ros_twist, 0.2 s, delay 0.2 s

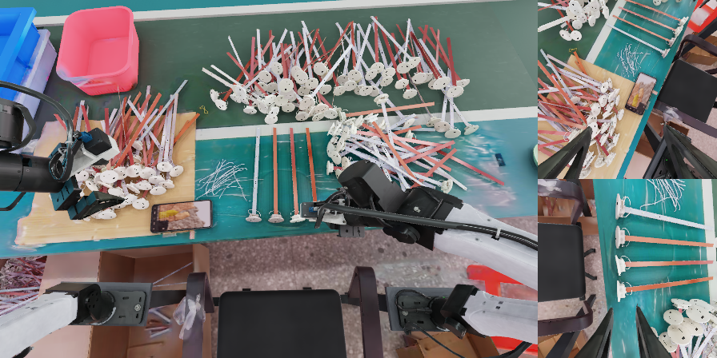R 211 -129 89, 20 42 -89, 98 -1 21, 26. L 239 321 218, 25 -46 -85, -86 -50 1, 91. Camera 49 3 708, 37 1 -93, 2 -100 0

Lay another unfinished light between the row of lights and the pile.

right_twist: {linear: {x: 0.005, y: -0.086, z: 0.109}, angular: {x: 0.16, y: 0.27, z: -0.64}}
right_gripper: {position: 0.026}
left_twist: {linear: {x: 0.000, y: 0.000, z: 0.000}, angular: {x: 0.00, y: 0.00, z: 0.00}}
left_gripper: {position: 0.092}
